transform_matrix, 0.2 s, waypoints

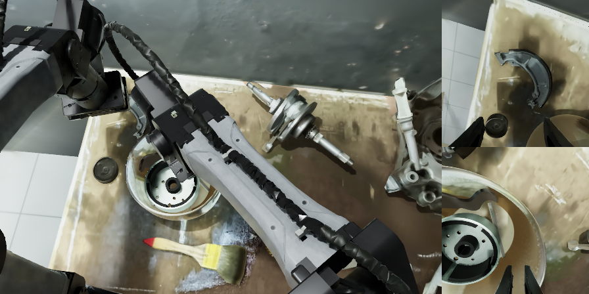R 296 78 98, 23 1 -97, 70 -70 16, 15. L 348 276 104, 19 6 -98, 40 -92 2, 63. Camera 93 -5 700, 35 8 -93, 22 -97 0
right matrix: 0.674 0.701 0.233 0.296 0.719 -0.695 0.011 0.078 0.169 0.160 -0.972 0.098; gripper: 0.015
left matrix: 0.897 0.400 0.187 0.348 0.396 -0.916 0.062 0.276 0.196 0.019 -0.980 0.104; gripper: 0.063

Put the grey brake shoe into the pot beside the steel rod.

right matrix: 0.699 0.682 0.214 0.272 0.696 -0.718 0.014 0.052 0.163 0.139 -0.977 0.140; gripper: 0.054
left matrix: 0.804 0.565 0.184 0.366 0.553 -0.825 0.119 0.273 0.219 0.005 -0.976 0.096; gripper: 0.062
